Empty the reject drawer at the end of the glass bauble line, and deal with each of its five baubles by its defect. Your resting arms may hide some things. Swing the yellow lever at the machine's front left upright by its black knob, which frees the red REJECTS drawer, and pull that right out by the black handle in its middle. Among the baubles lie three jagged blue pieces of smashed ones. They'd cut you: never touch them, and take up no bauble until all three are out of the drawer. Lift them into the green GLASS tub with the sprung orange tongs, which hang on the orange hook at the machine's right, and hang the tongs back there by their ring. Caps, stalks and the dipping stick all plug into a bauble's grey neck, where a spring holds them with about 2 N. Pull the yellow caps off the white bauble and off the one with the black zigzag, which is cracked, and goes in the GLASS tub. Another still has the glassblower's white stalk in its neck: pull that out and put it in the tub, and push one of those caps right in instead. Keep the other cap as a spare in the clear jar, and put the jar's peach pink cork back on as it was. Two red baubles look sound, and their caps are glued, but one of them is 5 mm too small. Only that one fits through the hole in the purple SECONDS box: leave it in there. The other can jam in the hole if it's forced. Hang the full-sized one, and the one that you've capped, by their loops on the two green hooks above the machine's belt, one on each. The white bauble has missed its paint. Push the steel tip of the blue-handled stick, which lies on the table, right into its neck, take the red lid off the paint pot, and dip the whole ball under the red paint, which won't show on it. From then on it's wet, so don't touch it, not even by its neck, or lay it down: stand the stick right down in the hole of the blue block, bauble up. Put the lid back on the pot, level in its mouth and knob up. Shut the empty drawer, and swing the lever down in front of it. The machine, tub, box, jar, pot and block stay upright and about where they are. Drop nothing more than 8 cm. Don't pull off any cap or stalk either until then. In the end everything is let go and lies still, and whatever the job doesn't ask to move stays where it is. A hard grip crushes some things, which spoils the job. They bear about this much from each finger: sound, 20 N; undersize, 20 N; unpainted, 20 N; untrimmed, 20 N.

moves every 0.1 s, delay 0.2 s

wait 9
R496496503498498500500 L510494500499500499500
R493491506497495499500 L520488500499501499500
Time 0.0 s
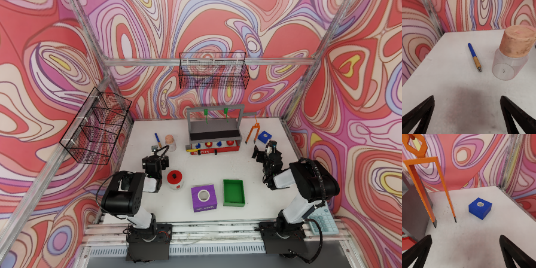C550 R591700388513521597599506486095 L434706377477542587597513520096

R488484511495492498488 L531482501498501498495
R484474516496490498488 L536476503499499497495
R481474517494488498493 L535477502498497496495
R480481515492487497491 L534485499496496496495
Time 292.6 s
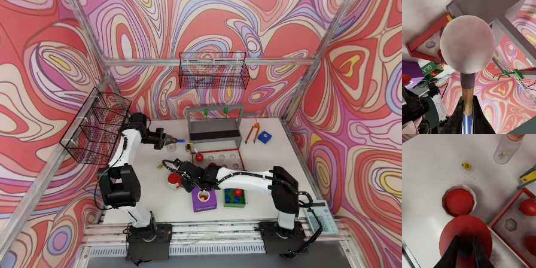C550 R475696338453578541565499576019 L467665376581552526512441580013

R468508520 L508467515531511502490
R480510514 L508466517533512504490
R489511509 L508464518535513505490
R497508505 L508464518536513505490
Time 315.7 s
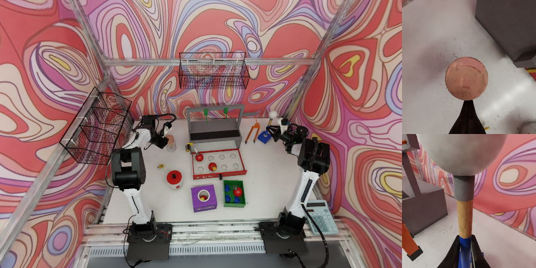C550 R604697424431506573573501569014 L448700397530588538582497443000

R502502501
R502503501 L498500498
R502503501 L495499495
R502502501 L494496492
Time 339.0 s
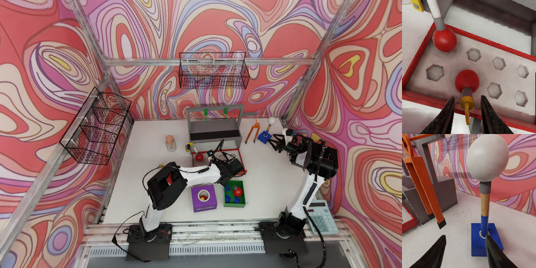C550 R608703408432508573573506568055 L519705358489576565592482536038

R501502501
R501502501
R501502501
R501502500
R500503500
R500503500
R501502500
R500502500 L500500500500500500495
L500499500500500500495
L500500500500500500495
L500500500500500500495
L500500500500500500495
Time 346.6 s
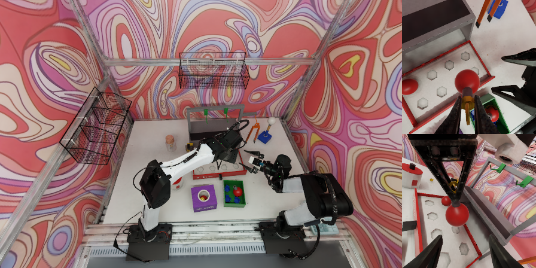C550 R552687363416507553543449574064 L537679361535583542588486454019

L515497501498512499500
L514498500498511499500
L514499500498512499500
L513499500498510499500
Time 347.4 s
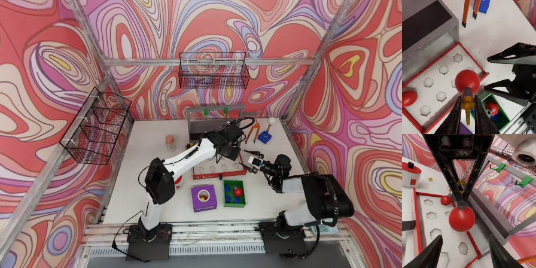C550 R552687363416507554543448574064 L540676362540585534579486441019

L509502502500503498500
L508501502500502498500
L507499502
L505497502
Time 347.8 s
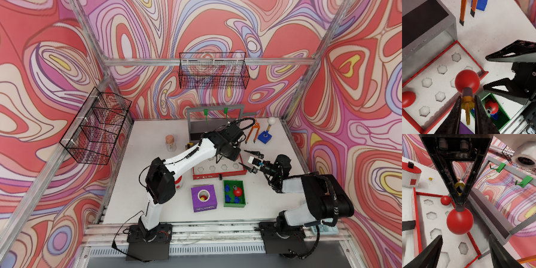C550 R552687363416507554543448574064 L541677362541585532578486439019

L503496502
L502497502
L501498501
hold
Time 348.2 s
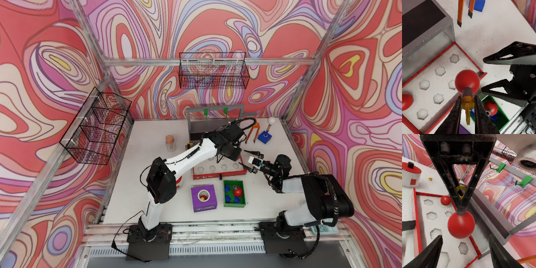C550 R552687363416507554543448574064 L542677362542585532578485439019

hold
hold
R493502502
R488505504
R489505505
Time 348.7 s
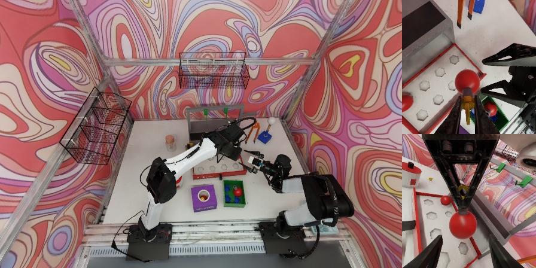C550 R552687363416507554543448574064 L543677362543584533577485439019

R491505509
R493501511
R492500511
R493498512
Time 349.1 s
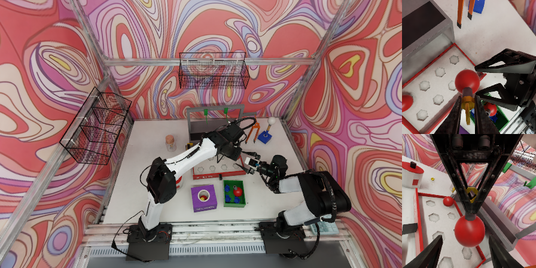C550 R548689363415508552541448575064 L543677362543584533577485439019

R494498512
R493498512
R493498512
R494498511
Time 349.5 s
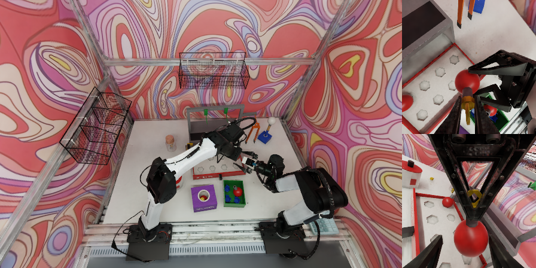C550 R545690365415508553541447574064 L543677362543584533578485439019

R497498509
R499498508
R500498507
R500498507
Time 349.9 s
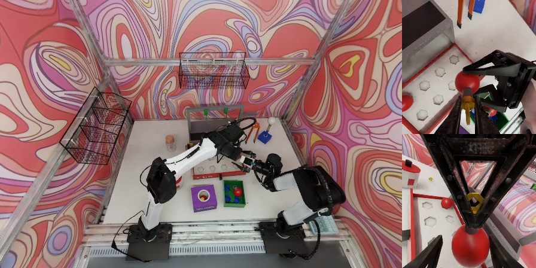C550 R544690366416508553541447574064 L543677362543584533578485439019

R500498506
R500499505
R500499503
hold
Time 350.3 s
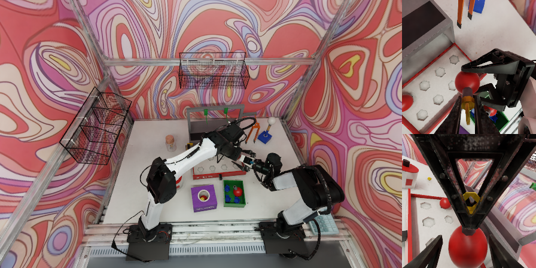C550 R544689367416508554542448574064 L543677362543584533578485439019

hold
hold
hold
hold
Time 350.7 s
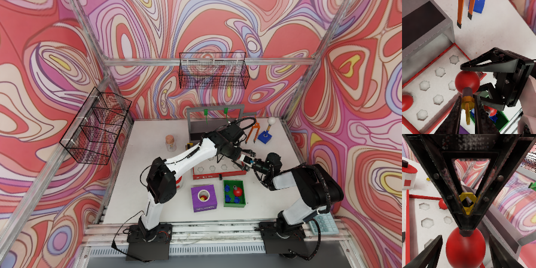C550 R544689368416507554543448574064 L543677362543584533578485439019

R500500500500500499495
R500500500500500499495
R500500500500500499495
R500501499500500499495
R500500499500500499495
R500500499501500500495
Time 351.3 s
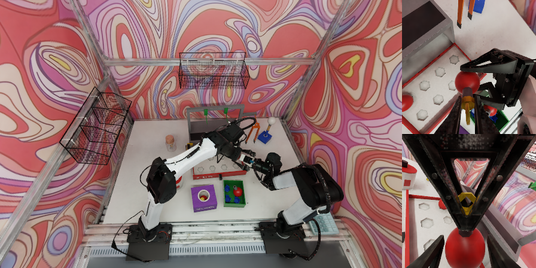C550 R544689368416507554543448574057 L543677362543584533578485439019

R500499499501499500495
R500498499501499500495
R500498499501500500495
R500498500501500500495
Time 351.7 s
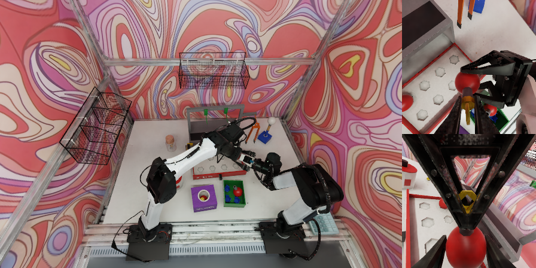C550 R544690368416508554543449574052 L543677362543584533578485439019

hold
hold
hold
R500498500501500500508
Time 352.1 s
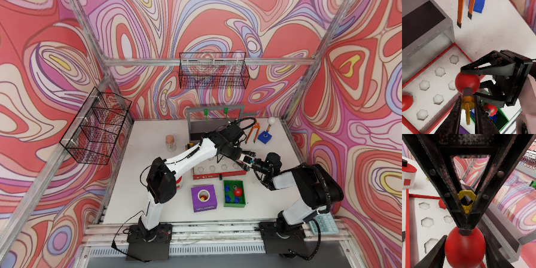C550 R544690368416508554543448574050 L543677362543584533577485439019

R500498500
R500499500
hold
L500500500500500500516
L500500500500500500516
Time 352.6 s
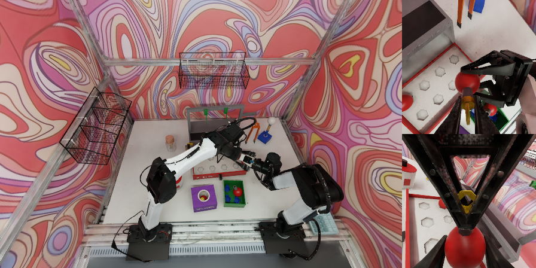C550 R544690368416508554543448574050 L543677362543584533577485439019

L500499500500500500510
hold
hold
hold
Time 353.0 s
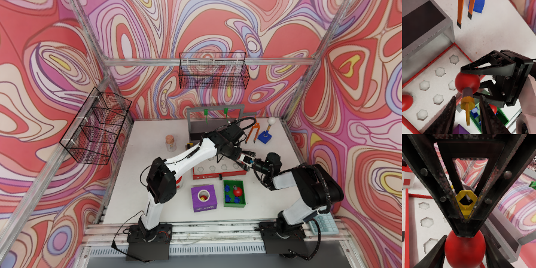C550 R544689368416508554543448574050 L543677362543584533577485439034

hold
hold
L495490496
L490481493
R500499502499502502500 L479475487
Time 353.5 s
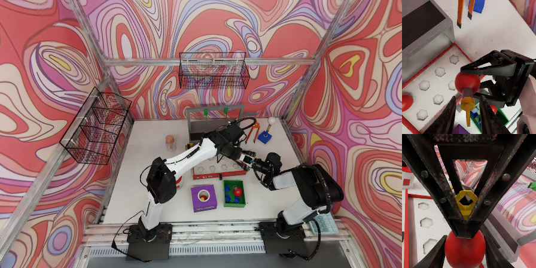C550 R544689368416507554543447573050 L543677362543584533577484439034

R499496504498505503500 L468469482
R498496505498506504500 L464469481
R497494508496509506500 L457481481
R498492511496512508500 L455496482
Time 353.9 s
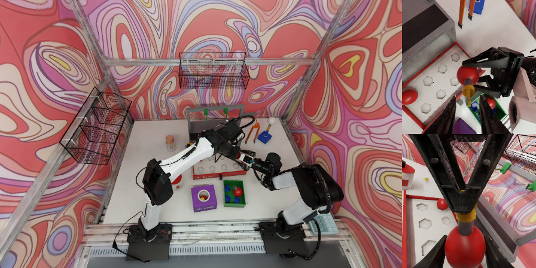C550 R543688369417506556545447572050 L537668359544583534578484439034

R498491514495514510500 L452507481498501503500
R499490516495515511500 L454506482
R500490518494517511500 L456501482
R500490519494517511500 L459497483501503499500
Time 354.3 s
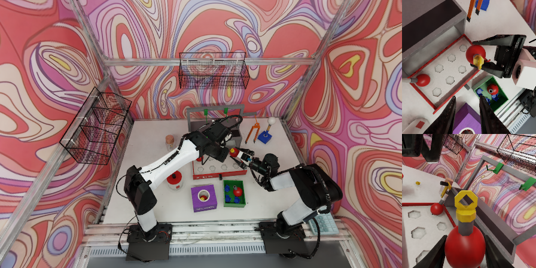C550 R541685371423501563555452568050 L522668354541585533579485441034

R500488522494519513500 L464497485501503499500
R500484525494522514500 L468500487501503500500
R500483527494524516500 L480503490500503500500
R501484528493525516500 L489506492499503501500
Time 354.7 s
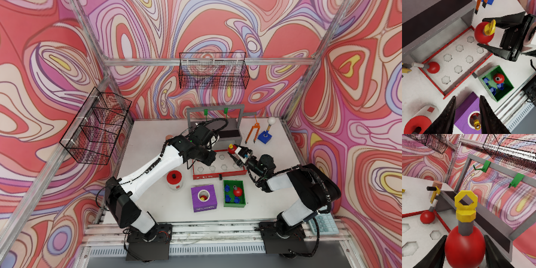C550 R539682374431498573567459562050 L511666350543584535579484441034

R503487529492526516500 L496506494499503501500
R504491529491526516500 L497507495498502501500
R504494528490526515500 L497507495
R505496527490526515500 L497506495
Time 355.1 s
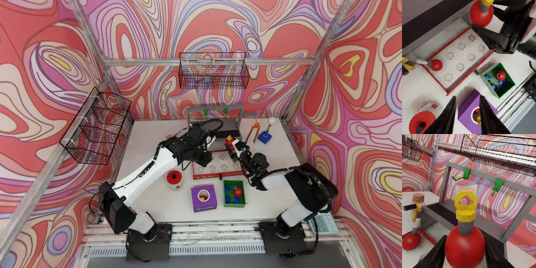C550 R536673381450490586585474546050 L508665349543583535578484440034

R505498527490525514500 L497505496
R505502525491522512500 L497502498
R505506522491519510500 L498500498
R506510515493513506500 L499499499
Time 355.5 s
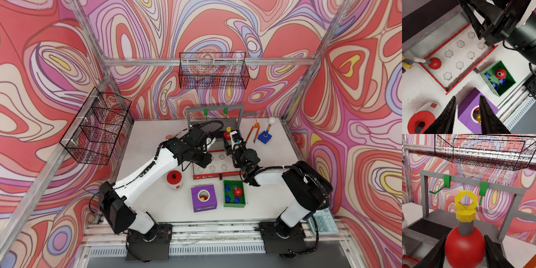C550 R534667388471489595595488528050 L507667348543584533578484439034

R505512513494509504500
R503514512495505502500
R500513513496503501500
R499511513497502501500
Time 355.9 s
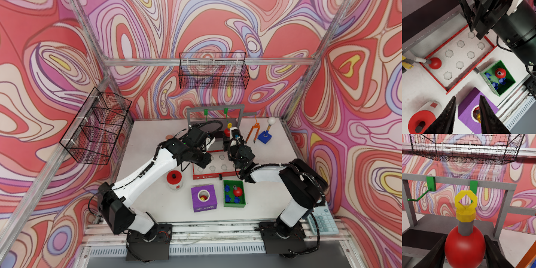C550 R535668392481492598598494518050 L507667348543584533578484439034

R499510513498502501500
R499509513498502501500
R501508511498502501500
R502506508
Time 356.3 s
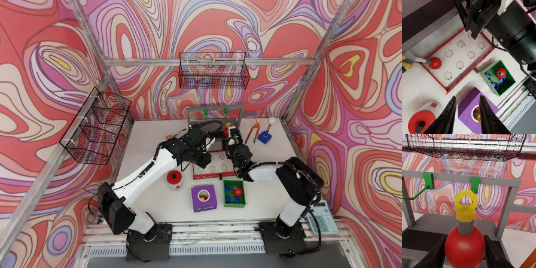C550 R534669394481493598598494518050 L507667348543584533578484439034

R503506506
R502506506
R502506506
R502506506
R502505505
